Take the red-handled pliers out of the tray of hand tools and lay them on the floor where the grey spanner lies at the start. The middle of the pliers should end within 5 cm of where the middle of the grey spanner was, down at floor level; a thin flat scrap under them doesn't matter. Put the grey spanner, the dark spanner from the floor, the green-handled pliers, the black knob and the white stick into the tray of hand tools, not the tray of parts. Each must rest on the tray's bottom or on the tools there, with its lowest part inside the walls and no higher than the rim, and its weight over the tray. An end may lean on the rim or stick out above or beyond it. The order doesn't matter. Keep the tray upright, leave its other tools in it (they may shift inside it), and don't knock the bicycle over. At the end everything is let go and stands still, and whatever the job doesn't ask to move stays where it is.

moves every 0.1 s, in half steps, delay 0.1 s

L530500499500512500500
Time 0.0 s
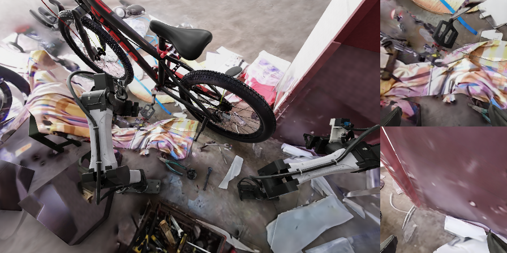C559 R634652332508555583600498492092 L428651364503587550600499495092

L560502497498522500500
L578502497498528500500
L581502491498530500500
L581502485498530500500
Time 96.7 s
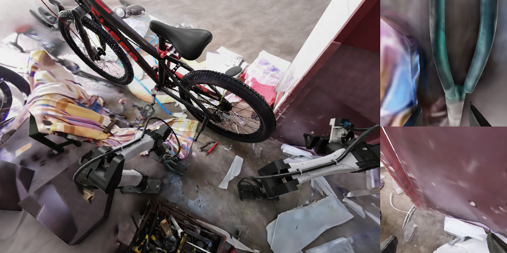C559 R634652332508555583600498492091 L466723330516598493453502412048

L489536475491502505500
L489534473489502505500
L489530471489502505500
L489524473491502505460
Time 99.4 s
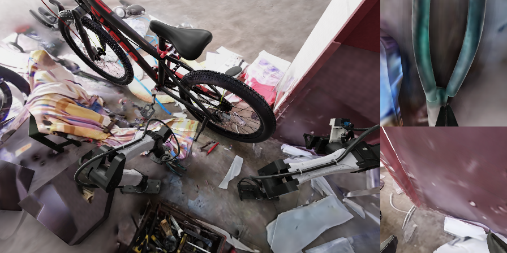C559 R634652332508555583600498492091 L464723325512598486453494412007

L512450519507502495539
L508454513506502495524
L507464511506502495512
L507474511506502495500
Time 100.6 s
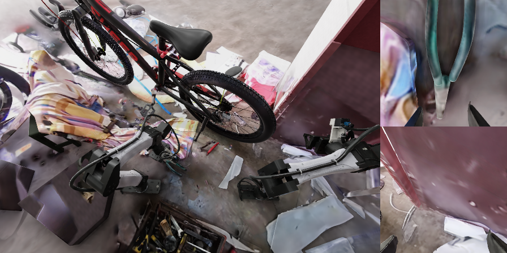C559 R634652332508555583600498492091 L465715328515598490451498413046

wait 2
L502520500500506502500
L502536500500512502500
L500546496498514502500
L492554485493516505500
L490548479493514507500
L490544479493510507500
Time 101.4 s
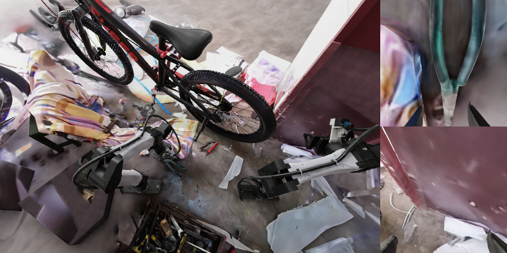C559 R634652332508555583600498492091 L466719329515598491446500416046

L490540481493506505500
L490542481493502505500
L490540481493502505500
L488540479493500505500
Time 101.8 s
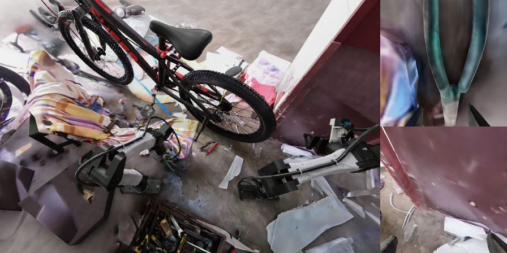C559 R634652332508555583600498492091 L467722329515598491444501417046

L488538479493500505500
L488532479493500507500
L488526481493500507500
L490522481494500505500
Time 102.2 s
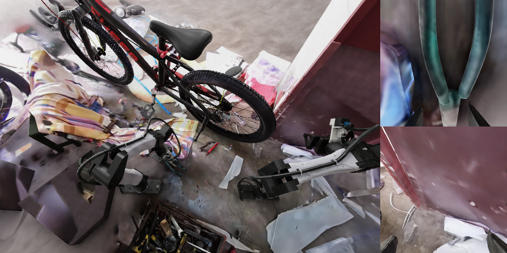C559 R634652332508555583600498492091 L466724329515598490444500417046

L490522483494500505500
L490522483494500505500
L490520483494500505500
L490516485494500505500
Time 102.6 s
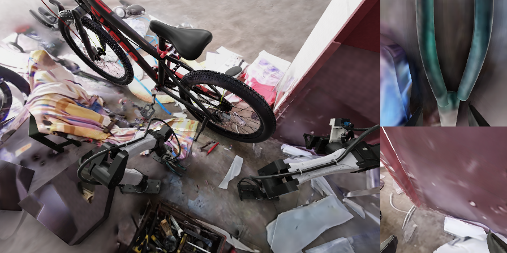C559 R634652332508555583600498492091 L466726328514598489444499417046

L493510491
L496506496
L496506496
L496506496
L495506494
L496506496
L496506496
L496506496
L495506494
L496506496
L496506496
L496506496498500502460
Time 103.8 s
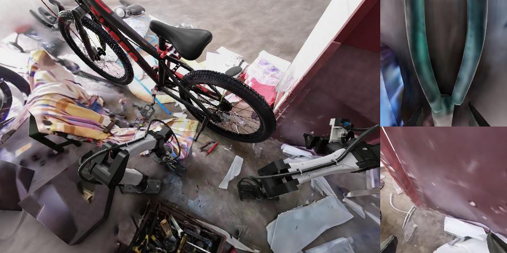C559 R634652332508555583600498492091 L466726328514598488444498417046

L496506496498500502460
L493506491496500504474
L493502493496500504477
L493500491496500504477
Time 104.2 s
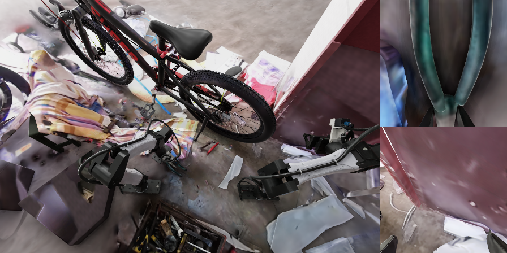C559 R634652332508555583600498492091 L466726328515598489444500417024

L493502493496500504477
L493502493
L493502493
L493502493
L493502493
L493500495
L493502495
L493502495
L493502495
L495502494
L495500494
L495500494
L495500494
L495502494
L495454494
L495408494498496502490
L510366513506494495490
L535338546522492483490
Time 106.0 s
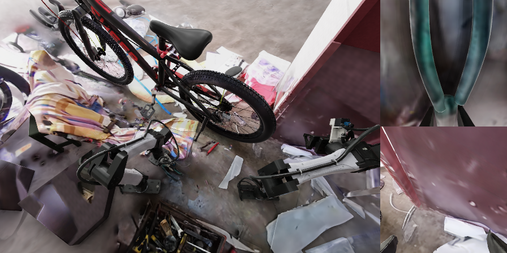C559 R634652332508555583600498492091 L461718322505598479445485418024

L541342522522492481490
L539354486518492484490
L540386461516490484490
L541414453516486484490
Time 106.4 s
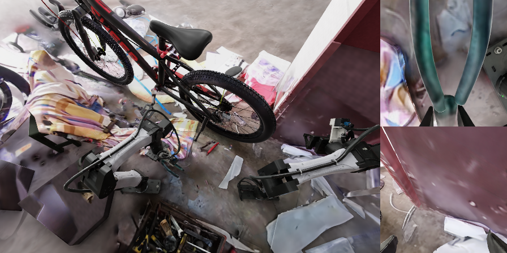C559 R634652332508555583600498492091 L465698319507598484444490418024

L540432443512484484490
L530446464509484487490
L532448462508482485490
L535450450508482485490
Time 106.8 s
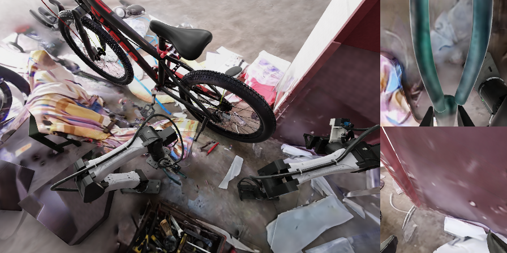C559 R634652332508555583600498492091 L468693310506599486445492417024

L536446431506484483490
L531450454506480481490
L533452452504478481490
L534454442504480483490
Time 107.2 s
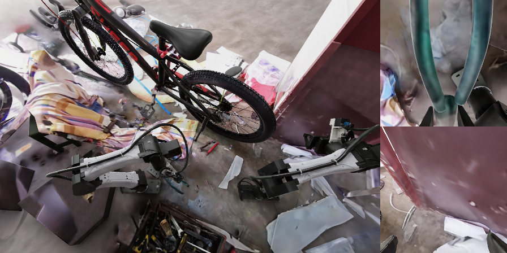C559 R634652332508555583600498492091 L470691299505599489446493416024

L538452427502480482490
L533456450500478482490
L533458450500476482490
L539460439500478482490
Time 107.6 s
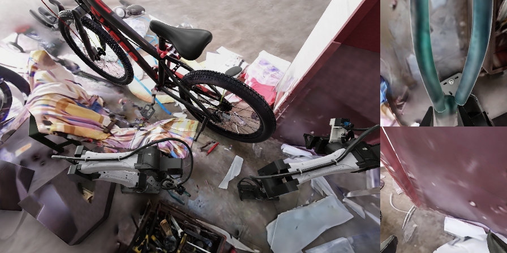C559 R634652332508555583600498492091 L472689288504600491447495415024

L545462422498480482490
L542462445496478480490
L540464443496476480490
L543462433496480480490
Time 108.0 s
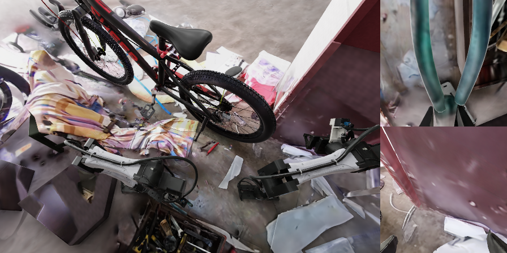C559 R634652332508555583600498492091 L474689278504600494449497414024

L549462416494482481490
L543464439492482481490
L543462439492480481490
L544460431492482481490
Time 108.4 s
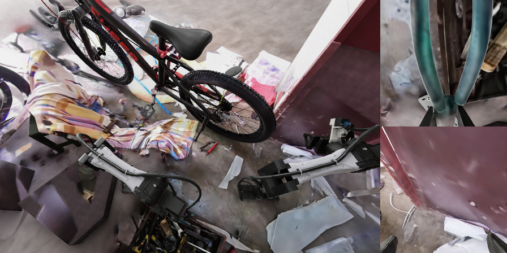C559 R634652332508555583600498492091 L477689267504600496452498412024

L550460412492484479490
L547470416490484481490
L544476425490484481490
L540494445490486481490
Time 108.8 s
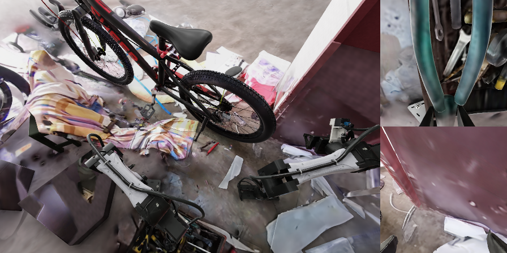C559 R634652332508555583600498492091 L480691255505600497455500411024

L535508458490488481490
L529524475492492485490
L515538492497494490490
L514538498497496490490
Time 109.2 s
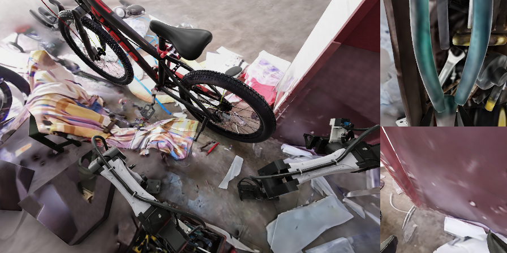C559 R634652332508555583600498492091 L482697250509599495458499409024

L516526498495496491490
L518514496495496489490
L519506494495498489490
L519498494495498489490
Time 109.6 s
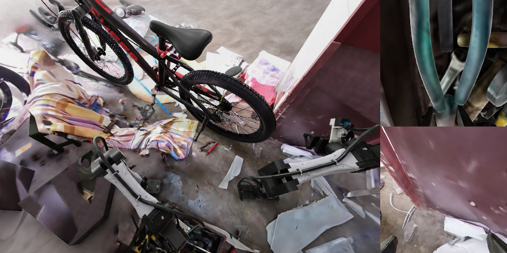C559 R634652332508555583600498492091 L482704250509599495458499409024

L519496494495498489490
L519496494495498489490
L519498494495498489490
L519498494495498489490
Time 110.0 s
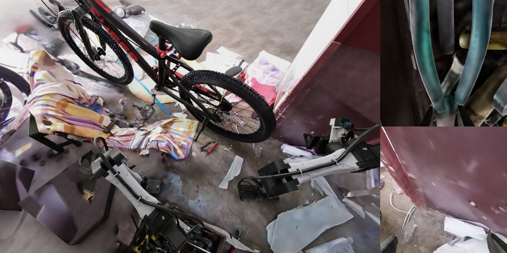C559 R634652332508555583600498492091 L482706250510599495458499409024

L515500494495498491490
L512502497497498494490
L508500497498498496516
L506498497498498496516
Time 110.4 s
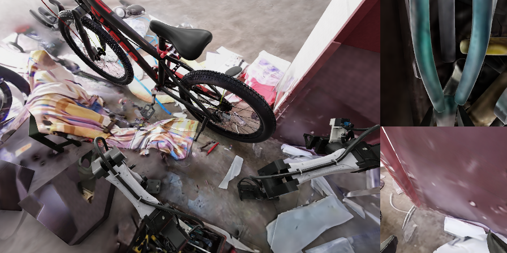C559 R634652332508555583600498492091 L484707250512599494459500409025

L506498497498498496514
L509492495495498494500
L511490493495498494500
L511490493495500494500
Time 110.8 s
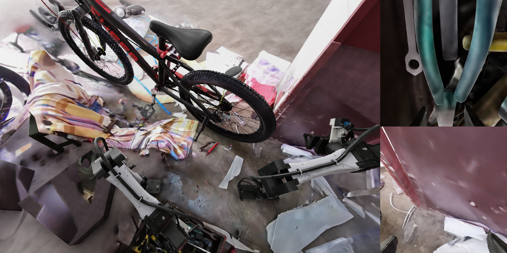C559 R634652332508555583600498492091 L483708250511599495459500409039

L511490495495500494500
L509490495495500494500
L508490497
L506490499
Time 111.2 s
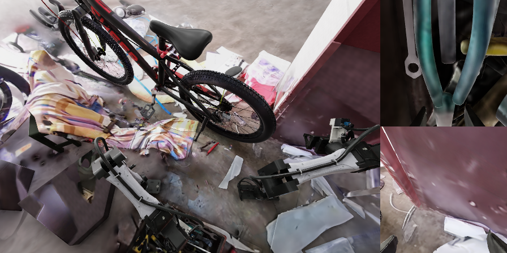C559 R634652332508555583600498492091 L484708249513599494459499409039

L504492500
L504492498
L502494498
L502496498
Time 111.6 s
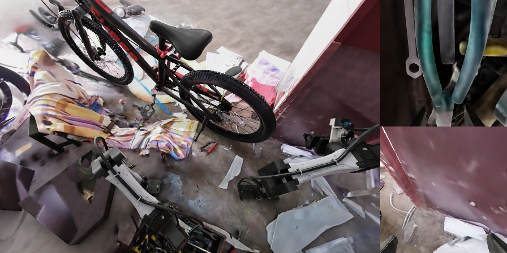C559 R634652332508555583600498492091 L484707249514599493459499409039

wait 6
L502458500
L502418500
L512388501497498494500
L521382504495496491500
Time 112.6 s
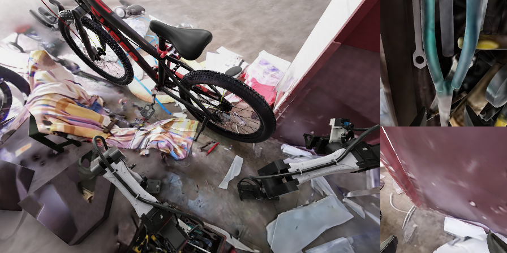C559 R634652332508555583600498492091 L484697249514599493459499409039

L530390519492492483506
L538396532491488477506
L541398542491484473508
L545398543493484473506
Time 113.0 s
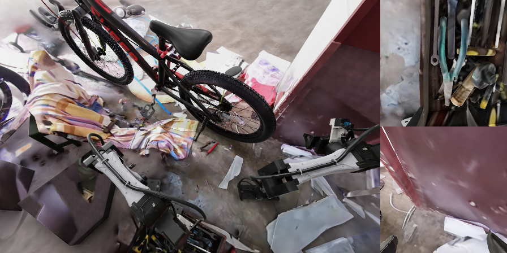C559 R634652332508555583600498492091 L489678252525596487464497407046

L530434531498490482500
L514472519501496492500
L501498512
L501504510
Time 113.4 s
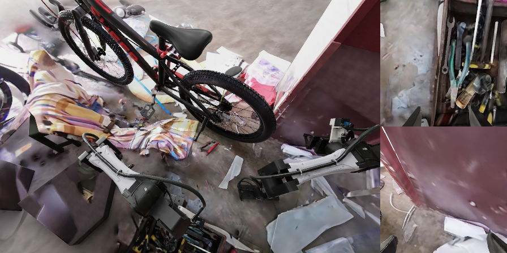C559 R634652332508555583600498492091 L493669255534593485467497405049

L499504508
L499504508
L501502506
L502502504
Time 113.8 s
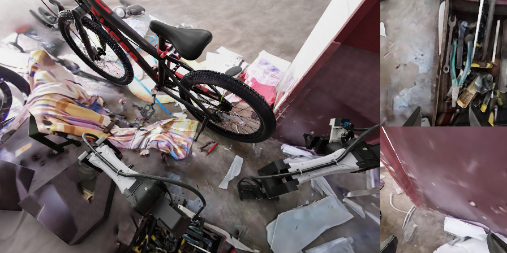C559 R634652332508555583600498492091 L493669256534593486468498405049

hold
hold
hold
hold
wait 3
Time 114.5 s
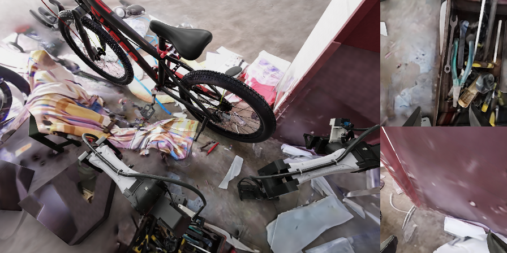C559 R634652332508555583600498492091 L493669256534593487468498405049

hold
hold
hold
hold
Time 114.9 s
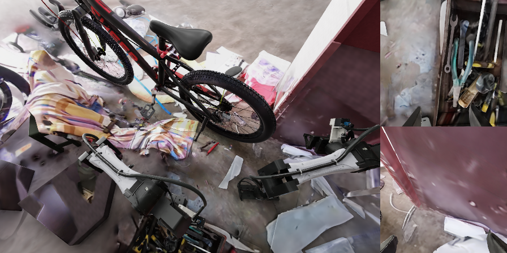C559 R634652332508555583600498492091 L493669256534593487468498405049

hold
hold
hold
hold
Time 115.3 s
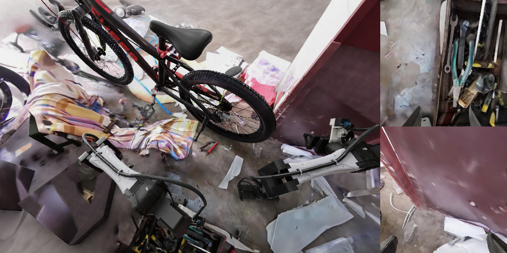C559 R634652332508555583600498492091 L493669256533593487468498405049

hold
hold
hold
hold
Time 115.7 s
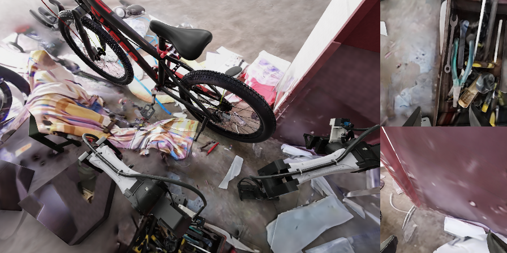C559 R634652332508555583600498492091 L493669256533593487468498405049

done
